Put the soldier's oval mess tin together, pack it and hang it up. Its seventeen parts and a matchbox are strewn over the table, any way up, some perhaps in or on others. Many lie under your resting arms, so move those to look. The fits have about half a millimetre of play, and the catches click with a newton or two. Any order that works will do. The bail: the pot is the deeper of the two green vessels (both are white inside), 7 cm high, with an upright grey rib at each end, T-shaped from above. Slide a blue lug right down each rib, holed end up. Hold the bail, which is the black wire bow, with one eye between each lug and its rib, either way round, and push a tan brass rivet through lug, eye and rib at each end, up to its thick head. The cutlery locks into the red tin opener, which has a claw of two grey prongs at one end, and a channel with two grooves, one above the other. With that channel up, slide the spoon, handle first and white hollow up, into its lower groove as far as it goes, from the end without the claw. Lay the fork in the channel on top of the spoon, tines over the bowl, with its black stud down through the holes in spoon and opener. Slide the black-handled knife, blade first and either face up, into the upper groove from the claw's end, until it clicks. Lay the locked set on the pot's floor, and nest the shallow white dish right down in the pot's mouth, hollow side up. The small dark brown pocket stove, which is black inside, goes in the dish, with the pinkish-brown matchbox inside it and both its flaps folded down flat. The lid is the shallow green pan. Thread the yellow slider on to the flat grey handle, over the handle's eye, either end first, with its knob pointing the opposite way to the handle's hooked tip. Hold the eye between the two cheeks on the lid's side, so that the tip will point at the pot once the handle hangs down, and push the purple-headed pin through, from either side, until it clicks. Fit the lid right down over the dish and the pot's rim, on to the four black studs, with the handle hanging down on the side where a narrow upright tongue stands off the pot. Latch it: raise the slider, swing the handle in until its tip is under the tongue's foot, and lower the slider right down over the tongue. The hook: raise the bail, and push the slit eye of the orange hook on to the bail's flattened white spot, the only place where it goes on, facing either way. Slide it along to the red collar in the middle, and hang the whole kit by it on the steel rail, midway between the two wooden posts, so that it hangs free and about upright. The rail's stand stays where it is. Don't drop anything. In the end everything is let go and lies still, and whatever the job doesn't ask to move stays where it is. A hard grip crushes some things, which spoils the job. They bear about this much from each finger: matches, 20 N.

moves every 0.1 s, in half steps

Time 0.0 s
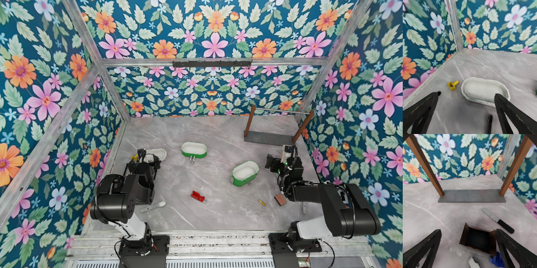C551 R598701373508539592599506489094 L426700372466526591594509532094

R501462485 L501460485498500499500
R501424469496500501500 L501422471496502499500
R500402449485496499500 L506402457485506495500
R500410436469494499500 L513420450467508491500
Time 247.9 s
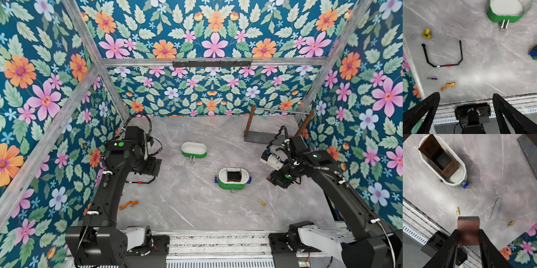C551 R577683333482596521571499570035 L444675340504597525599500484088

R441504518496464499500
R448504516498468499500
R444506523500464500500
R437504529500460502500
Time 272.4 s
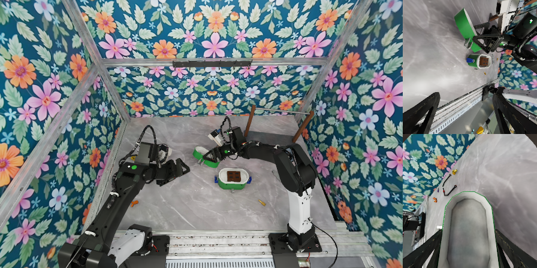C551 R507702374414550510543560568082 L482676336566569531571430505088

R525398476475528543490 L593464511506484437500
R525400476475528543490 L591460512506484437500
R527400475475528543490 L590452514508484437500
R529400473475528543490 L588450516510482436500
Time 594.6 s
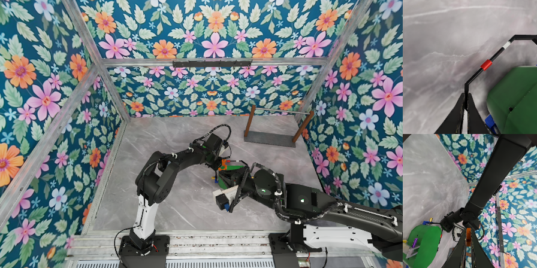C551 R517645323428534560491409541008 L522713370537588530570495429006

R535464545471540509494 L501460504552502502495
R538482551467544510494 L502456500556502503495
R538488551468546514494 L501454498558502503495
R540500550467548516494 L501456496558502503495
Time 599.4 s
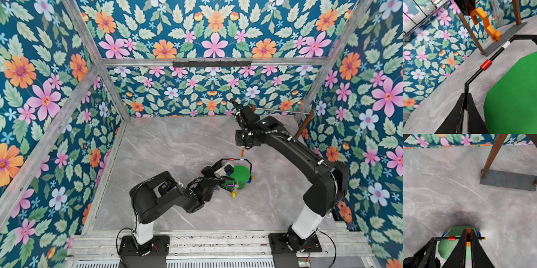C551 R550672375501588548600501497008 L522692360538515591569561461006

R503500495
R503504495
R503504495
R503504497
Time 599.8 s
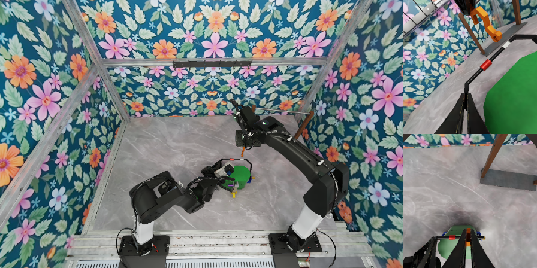C551 R550672374501588547600501497008 L522692361538515591569561461006

hold
hold
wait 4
R500504498
R499506496
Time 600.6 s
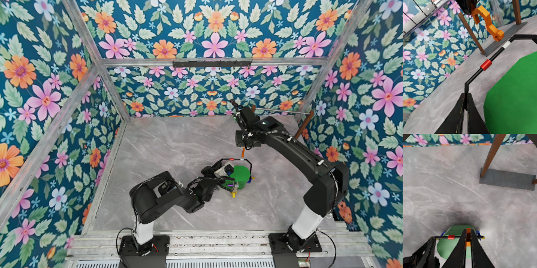C551 R550672374502588547600500497008 L522692361538515591569561461006

R499510496
R495508497
R494502501
R495496503
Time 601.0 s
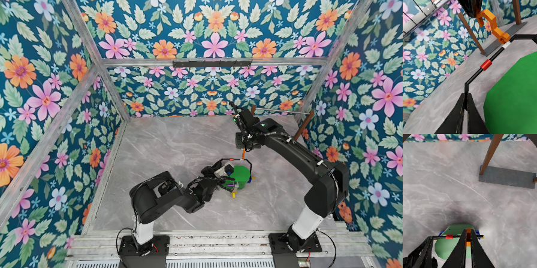C551 R550674373503589546600498497008 L522692361538515591569561461006

R495496503
R495496503
R495496503
R495496503
R495496503
R497496503
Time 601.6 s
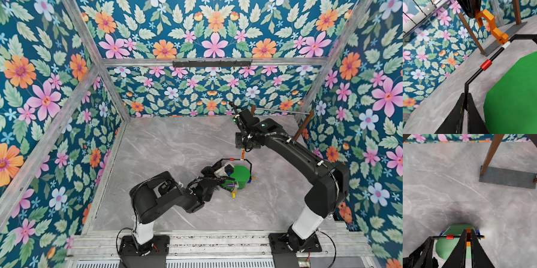C551 R550674373502588547600499497008 L522692361538515591569561461006

R497498503
hold
hold
hold
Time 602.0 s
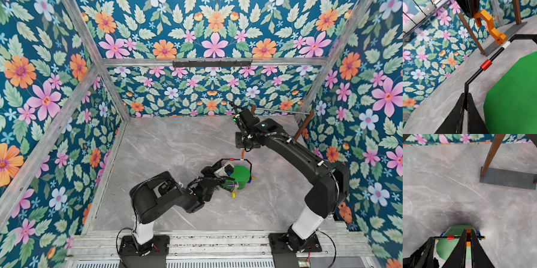C551 R550674373502588547600500497008 L522692361538515591569561461006

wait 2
R498502500
R498504500
R498504500
R498506499
R500508498
R499508496
R499506496
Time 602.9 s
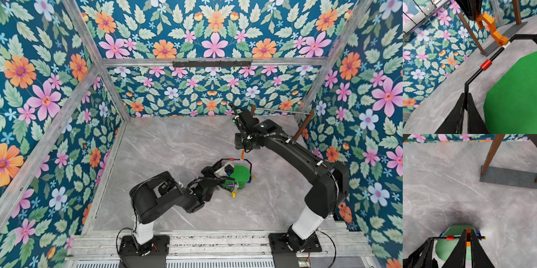C551 R550675373502588547600499497008 L522692361538515591569561461006

R497504497
R500504498
R500504498
R500502498
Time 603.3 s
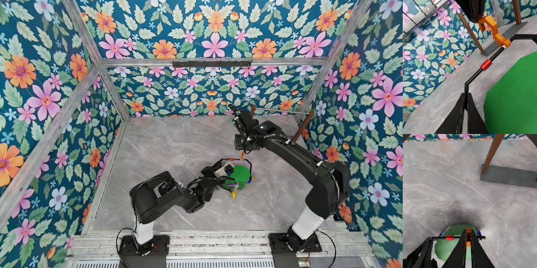C551 R550676372502588547600499497008 L522692361538515591569561461006

R500502498
R500502498
hold
hold
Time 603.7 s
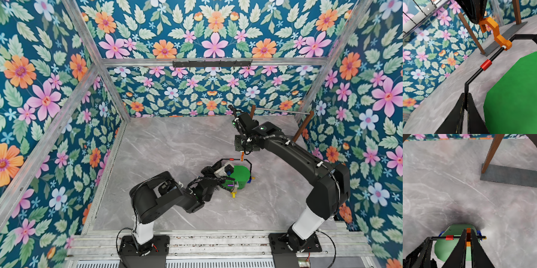C551 R550677372502588547600500497008 L522692361538515591569561461006

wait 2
R498498500
R496500501
R496500501
R496500501
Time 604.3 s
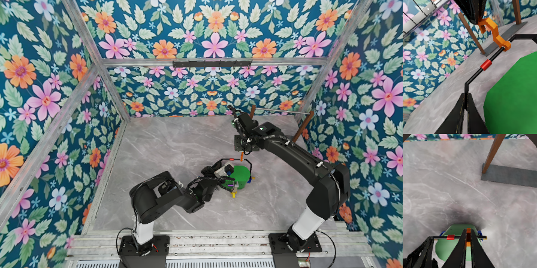C551 R549677372501588547600500497008 L522692361538515591569561461006

R496500501
R496500501
R494500501
R494500501
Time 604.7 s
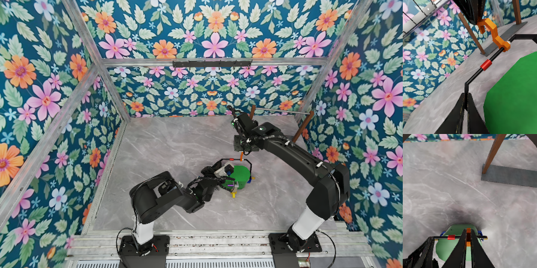C551 R549677372501588548600500497008 L522692361538515591569561461006

R494500501
R492500502
R490500502
R490500502
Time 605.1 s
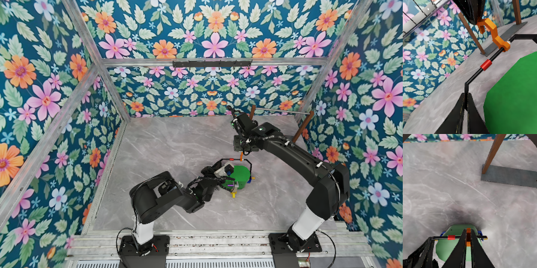C551 R548677372502588548600500497008 L522692361538515591569561461006

R488500503
R486502503
R486502503
R488502503
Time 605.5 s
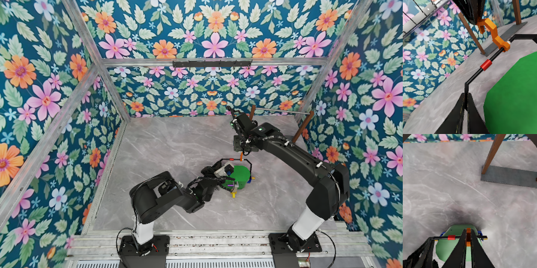C551 R548676371503588548600499496008 L522692361538515591569561461006

R488502503
R488502503
R489502505
R493502504
hold
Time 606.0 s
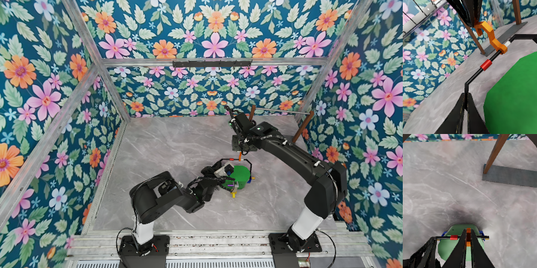C551 R547677372502588547600500497008 L522692361538515591569561461006

hold
hold
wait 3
L500502498500500500514
L500500498500500500513
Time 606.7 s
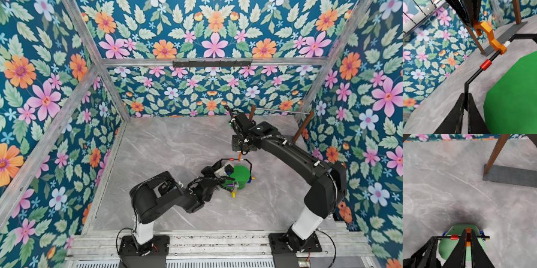C551 R546677372501588547600500497008 L522692361538516591569561461007

L502500500500500498511
L502488500
L502484500503500493500
L502484500503500493500
L502486500503500493500
L502486500503500493500
L502486500503500493500
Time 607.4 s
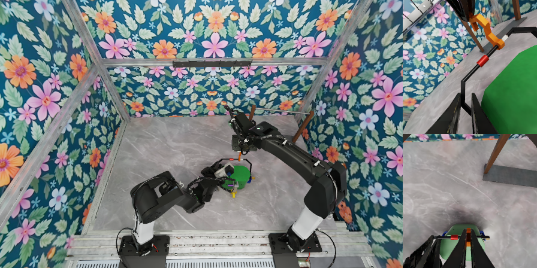C551 R546677372501588547600500497008 L522694360537518591567562460018

L502486500503500493500
L502488500
L502490500
L502492500
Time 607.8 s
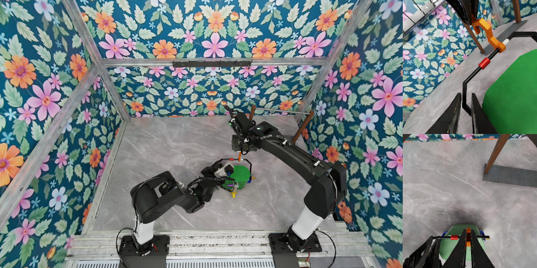C551 R546677372501588547600500497008 L522693360538516591569561461018

L502494500
hold
L500496500
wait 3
L492494483
L486494464
L478492450
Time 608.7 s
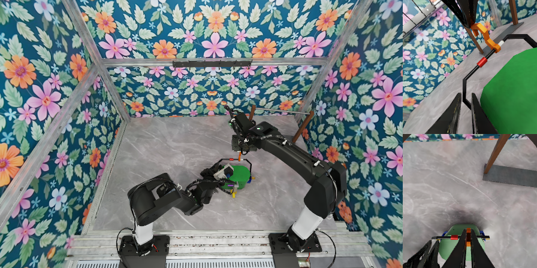C551 R546677372501588547600500497008 L521692356539516591568561460018

L476490448
R492500500 L473492453
R485500499 L472494461500494500500
R484498500 L477498471500494502500
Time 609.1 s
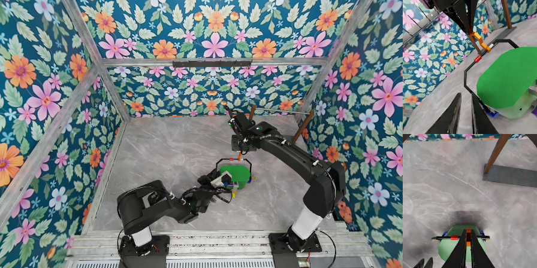C551 R546677372502588547600500497008 L518690348540515590569561460018

R477496497 L482502486499494502500
R474494496 L487508497499494504500
R479494497 L490512502499494504500
R482496494 L492514502497496505500
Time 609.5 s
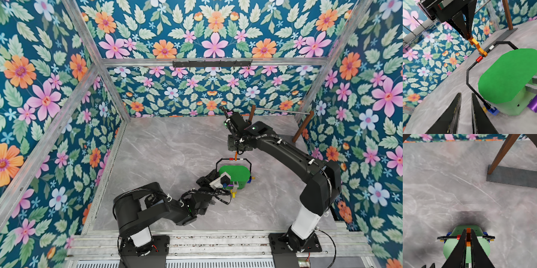C551 R542677373501588548600500498008 L517689347539514591570560461018

R484496493 L494514501497496505500
R486496493 L494514499497498505500
R486494493 L494514499497498507500
R488496494 L496514499497498507500
